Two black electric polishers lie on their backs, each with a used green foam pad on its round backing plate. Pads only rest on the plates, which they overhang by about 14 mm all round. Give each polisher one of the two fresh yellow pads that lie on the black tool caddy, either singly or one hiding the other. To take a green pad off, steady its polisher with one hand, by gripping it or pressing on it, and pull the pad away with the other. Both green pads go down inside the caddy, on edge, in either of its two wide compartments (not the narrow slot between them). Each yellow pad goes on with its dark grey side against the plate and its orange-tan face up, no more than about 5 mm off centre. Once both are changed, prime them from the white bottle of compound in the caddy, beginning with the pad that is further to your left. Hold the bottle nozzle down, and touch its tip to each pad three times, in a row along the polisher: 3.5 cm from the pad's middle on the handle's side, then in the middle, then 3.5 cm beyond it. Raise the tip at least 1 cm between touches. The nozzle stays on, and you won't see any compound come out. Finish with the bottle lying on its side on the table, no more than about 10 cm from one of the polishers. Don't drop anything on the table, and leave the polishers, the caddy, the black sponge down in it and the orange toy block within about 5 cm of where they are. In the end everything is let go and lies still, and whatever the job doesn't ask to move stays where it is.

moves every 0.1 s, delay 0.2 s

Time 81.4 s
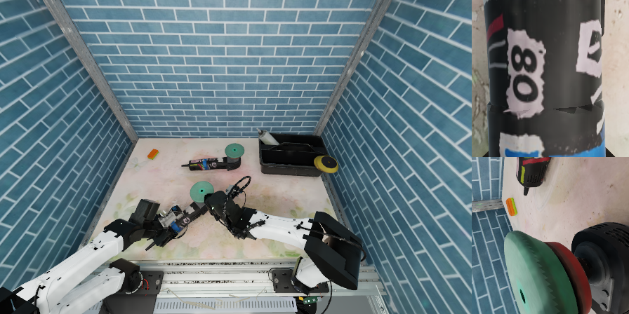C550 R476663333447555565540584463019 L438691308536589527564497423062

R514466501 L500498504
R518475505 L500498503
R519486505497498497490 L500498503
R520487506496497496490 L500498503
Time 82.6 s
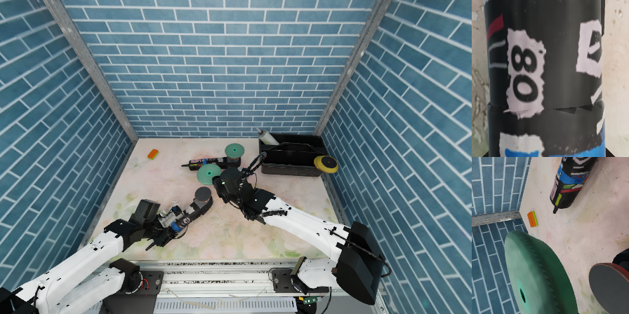C550 R486643342449555566540583462019 L438691308536589527564498423062

R505487497499497501490 L500498503
R504489496499497501490 L500498503
R503491494 L501498503
R502493493 L501498503
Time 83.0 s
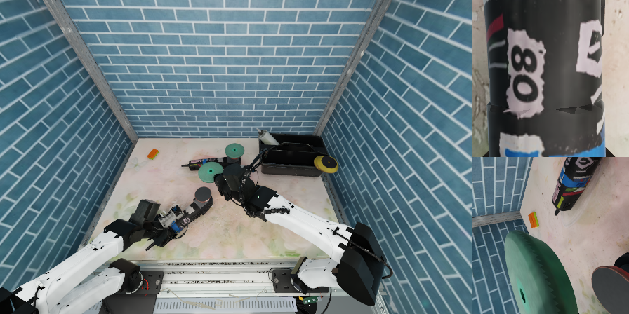C550 R487641343449555566540583462019 L438691308536589527564498423062

R502493494 L501498503
R501492494 L501498503
R501492494 L501498503
R501492494 L501498503
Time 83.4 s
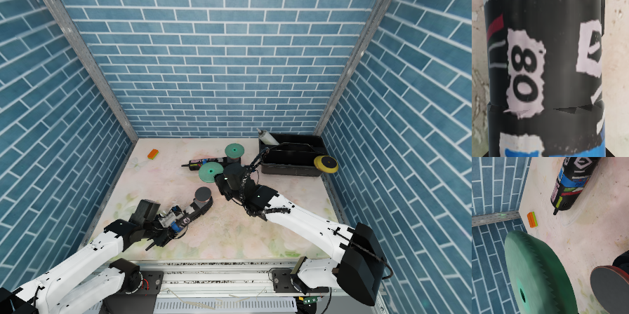C550 R487641343449556565541583462019 L438691308536589527564498423062

R501492494 L500498503
R501492494 L500498503
R501492494 L501498503
R501492495 L501498502
R501495497 L501498502
L500498503
L500498503
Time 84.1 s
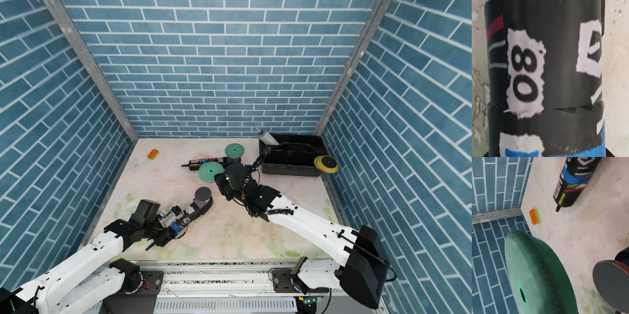C550 R488639342447555565540583462018 L438691308536589527564498423062

L501498503
L501499502
L501498503
L500498503
L500498503
R500501500514489485490 L501498503501500500523
R500501500528478470490 L501498503501500500523
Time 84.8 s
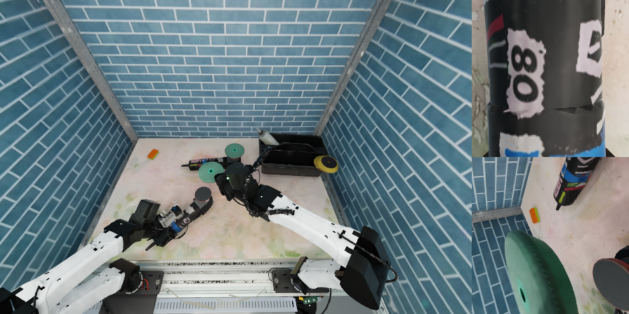C550 R488639341446555564540583462018 L438691308536589527564498423062

R500501501537470459490 L497485498500501500517
R500501501541467455490 L492473489
R500500500534472462490 L491472486497502501500
R500501500532475465490 L490471483494504501500
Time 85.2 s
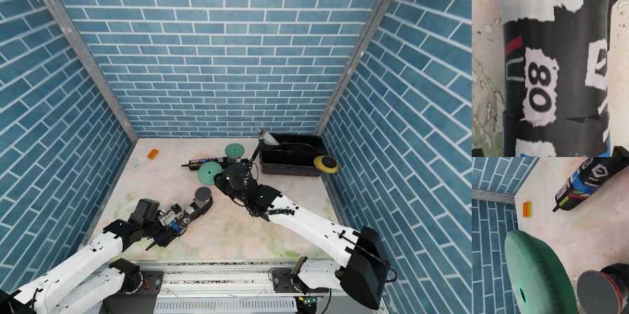C550 R487639341447554566566575491018 L438688310536587532566500425083

R500501500530476467490 L488475479490506503500
R500500501531475466490 L488470479490507502500
R500501501524481474490 L493477480491508501500
R500501501524481474490 L496481488491511500500
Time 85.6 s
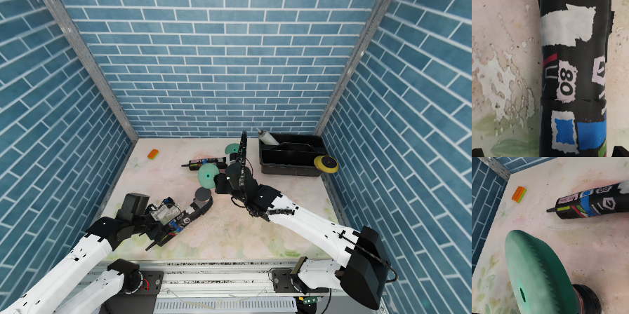C550 R486639340447551568584545532018 L435675312536586538567504426083

R500501500525480472490 L498483497491513500500
R500501500528477469490 L498476508493515499500
R500501501523482475490 L501482505494514498500
R500500501524481474490 L505488508495516497500
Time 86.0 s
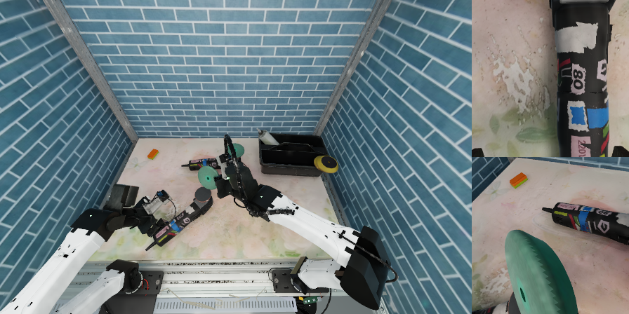C550 R485639339446549568580506559018 L431664317536586536564505423083

R500501501525480472490 L508490512496517497500
R500501501528478469490 L509489523496517496500
R500501501523482475490 L508492516497514496500
R500501501523482475490 L510497518497514496500
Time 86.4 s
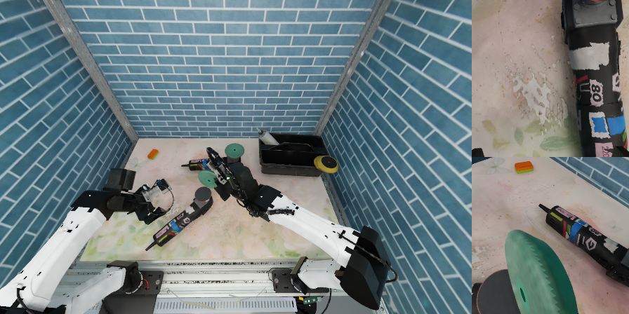C550 R485640338444547568563471572018 L431659325539586533556506417083

R500501501524480473490 L512502522498515495500
R500500501527478470490 L514504532498515495500
R500501501523483475490 L512504525499513495500
R509500505514489483490 L512502526501513495505
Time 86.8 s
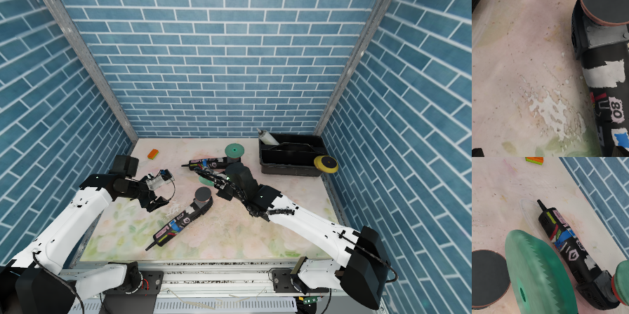C550 R485641338442546567536440572018 L433658335543585529548505412083

R518500509507495490490 L513501529501514495505
R525500512502499493490 L514502536501514494500
R519500507500499496490 L513504527500512495500
R520501507498499497490 L513505525499513495500
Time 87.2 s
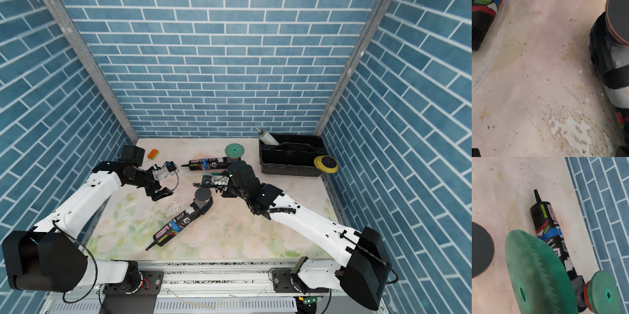C550 R490641341445547569520428566018 L435659348547584528540508409088

R525502509497499496490 L513504527499514494500
R532501512496500496490 L515505534499515494500
R525500508496500497490 L513508522498513494500
R523501507496499497490 L513510519497513495500
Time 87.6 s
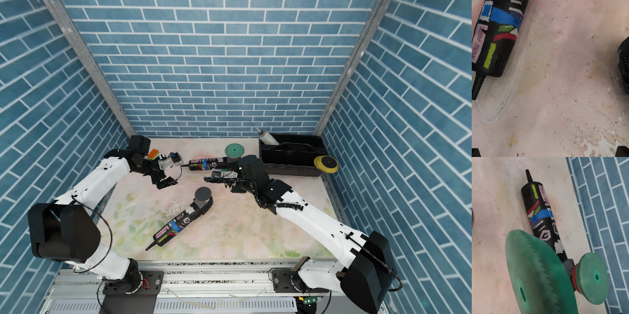C550 R498641345448550569518427566018 L437659359550582528534511407088

R526503508495498496490 L513510521498513494500
R531504510495498496490 L515512529498514494500
R525505508495499497490 L513514518496513494500
R522507506494498496490 L513520514495513495500
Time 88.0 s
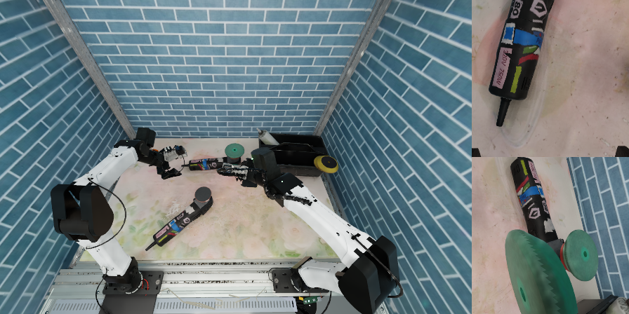C550 R508639350451553569517428567018 L439660371553580527526515405088

R524509507494498496490 L514524513495514494500
R529509512493498496490 L515527519495515494500
R524512510493499496490 L514526511494514494500
R522515509492498496490 L513525504494512495505
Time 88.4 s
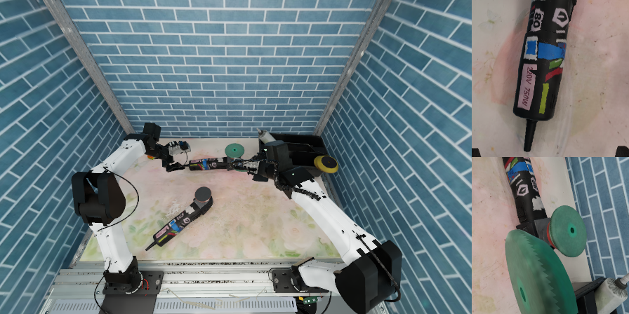C550 R521637355456556570516428567018 L441665385557578525517519403088

R524515509492498496490 L512523498494512494505
R531513512492498495490 L512522501494511494500
R523513509492499497490 L511520497493510494500
R521514508492498497490 L511520491492509495500
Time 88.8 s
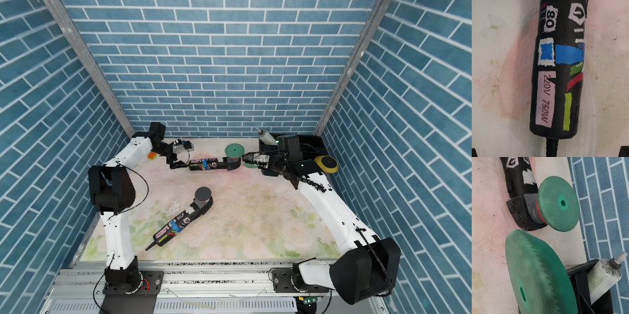C550 R530638360459559569513429569017 L442670390559578523511520403092

R523515508491498497490 L510518488492508495500
R530514512491499496490 L510516490493508495500
R524514508492499497490 L509515489493507495500
R521515507492498498490 L508514486492506495500
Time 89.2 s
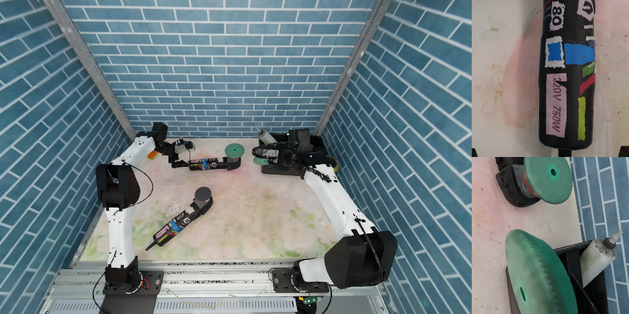C550 R540637365464563569511430570017 L443673394560577521507521403092

R523516507491498498490 L507512484491505495500
R529515512491499497490 L508511484491505495500
R523516508491500498490 L508511484491505495500
R522517507491499498490 L508512484491505495500
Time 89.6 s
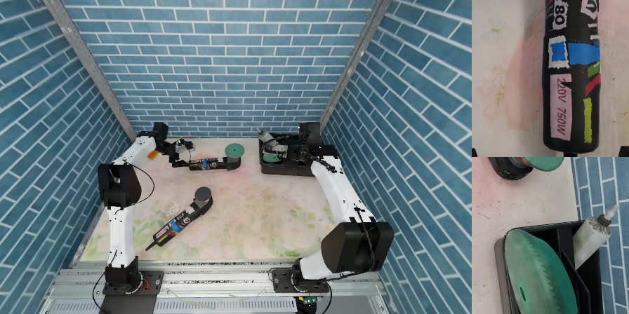C550 R550637370468566568509431572017 L443674395560577521506522403092

R524517508490499498490 L507512484491505495500
R530516512490499498490 L508512484491505495500
R523517507491500499490 L508512484491505495500
R522519505490500499490 L508512484491505495500
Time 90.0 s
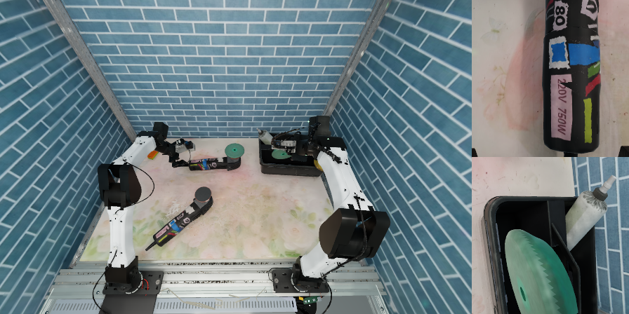C550 R561636375473569567507432573017 L443674395560577521506522403092

R524519506490499499490 L507512484491505495500
R531517512490500498490 L507512484491505495500
R524519507490500500490 L508512484491505495500
R521529505489501499490 L508512484491505495500
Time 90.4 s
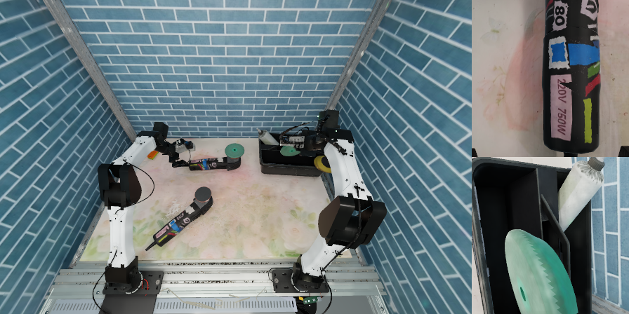C550 R573636381478572566504433574017 L443674395560577521506522403092

R520535505488501498490 L508512484491505495500
R523536509488502497490 L507512484491505495500
R520547508488503496490 L508512484491505495500
R515557504488504495490 L506511485492504496500
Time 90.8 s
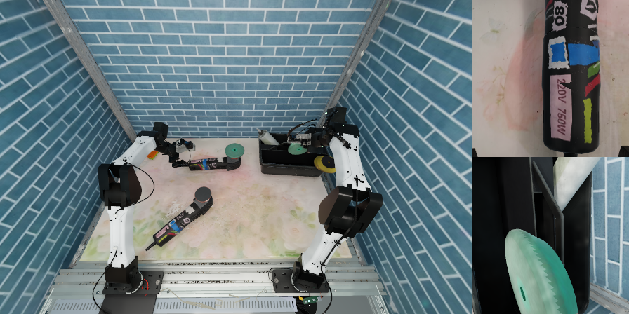C550 R580639385481575563502436577017 L444674394561577520505521402092

R507557500489504495490 L506508486493503496500
R504561503490504495490 L505506487493503496500
R501560505492504495490 L505506487493503496500
R498556506493503496490 L505507487493503497500
